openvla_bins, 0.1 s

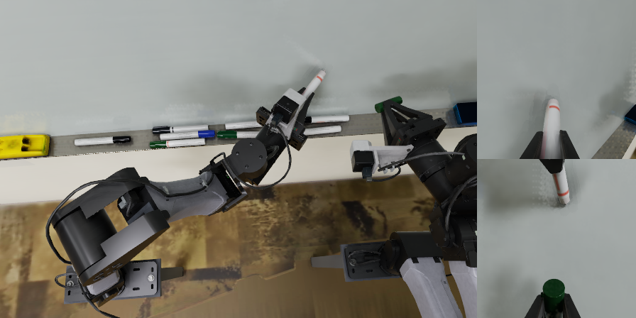R 270 -88 612, -34 -78 52, -11 -51 -85, 17. L 127 -120 649, 60 -79 11, 80 58 -19, 16. Camera 811, -1 -29 -96

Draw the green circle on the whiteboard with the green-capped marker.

128 128 128 128 128 128 0 130 125 120 129 128 126 0
